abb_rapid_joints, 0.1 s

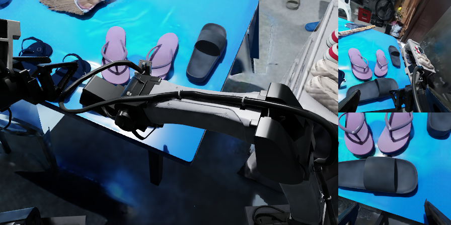R joints 63 123 102 -54 36 72, 301 67 115, 61 -7 -79, -21 -97 -8, 92. L joints 7 51 45 -16 48 -9, 289 218 300, 71 -66 -24, -54 -73 42, 92. Camera -76 36 729, 50 -6 -86, -6 -100 4
T_ROB_R: MoveAbsJ [63.2,123.3,102.5,-54.4,35.9,71.9], vmax, fine, tool0;
T_ROB_R: g_MoveTo 91.8;
T_ROB_L: MoveAbsJ [7.0,50.6,45.0,-16.0,48.2,-9.3], vmax, fine, tool0;
T_ROB_L: g_MoveTo 91.8;

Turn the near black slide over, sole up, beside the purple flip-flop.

T_ROB_R: MoveAbsJ [63.4,126.6,106.3,-53.1,37.9,73.0], vmax, fine, tool0;
T_ROB_L: MoveAbsJ [5.9,49.4,43.2,-12.3,49.9,-12.5], vmax, fine, tool0;
